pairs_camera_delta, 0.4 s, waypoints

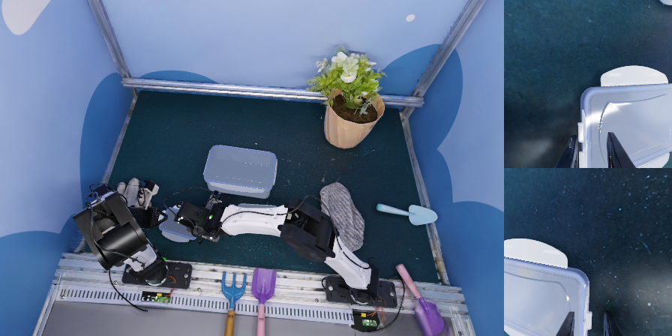R -165 192 1012, -30 18 94, 90 39 21, 20. L -300 163 1025, 48 15 86, 87 2 -49, 21. Camera 987, 2 -52 -85

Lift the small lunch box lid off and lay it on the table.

R: position x=+0 y=-1 z=+0 rotation rx=+0.1 ry=+0.1 rz=+0.2 grip=+1 | L: position x=+1 y=+1 z=-2 rotation rx=-0.4 ry=+0.3 rz=-0.2 grip=+2
